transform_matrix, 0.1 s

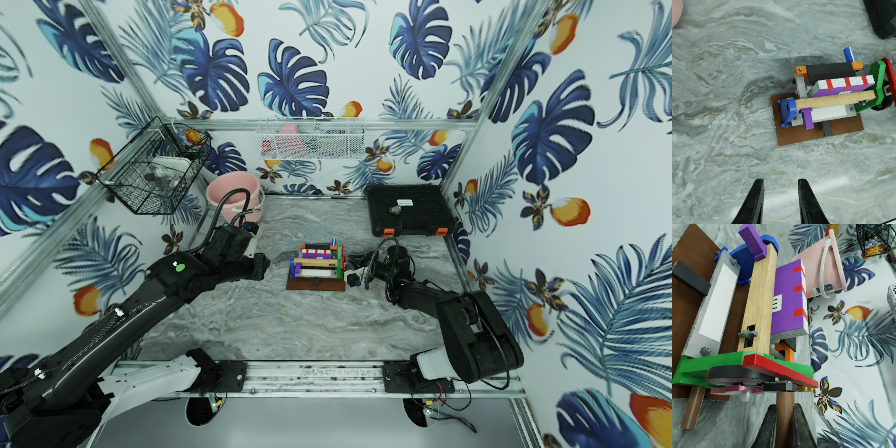R 339 -119 123, 55 78 -31, 49 0 87, 12. L 262 151 232, 55 -24 -80, -18 -97 16, 25. Camera -56 -61 808, 63 0 -78, 0 -100 0
right matrix: -0.674 0.495 0.548 0.339 0.631 0.001 0.776 -0.119 0.383 0.869 -0.313 0.123; gripper: 0.012
left matrix: 0.814 -0.179 0.552 0.262 -0.053 -0.970 -0.236 0.151 0.578 0.163 -0.800 0.232; gripper: 0.025

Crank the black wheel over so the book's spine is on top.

right gripper: 0.000
left matrix: 0.815 -0.178 0.551 0.262 -0.052 -0.970 -0.236 0.151 0.577 0.164 -0.800 0.232; gripper: 0.026
